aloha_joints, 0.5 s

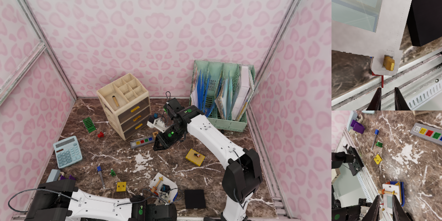R joints 34 103 96 -68 -36 -7, 267 -9 215, -15 61 -78, 67 -52 -53, 22. L joints -87 95 51 -23 -7 -69, 35 -47 47, 14 -38 -92, -32 -89 32, 21. Camera -103 -57 912, 63 2 -77, 1 -100 -1
[-1.521, 1.654, 0.887, -0.403, -0.124, -1.201, 0.22, 0.598, 1.797, 1.668, -1.180, -0.627, -0.126, 0.23]

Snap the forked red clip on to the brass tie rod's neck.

[-1.506, 1.708, 0.860, -0.341, -0.115, -1.182, 0.23, 0.598, 1.797, 1.668, -1.180, -0.627, -0.126, 0.23]
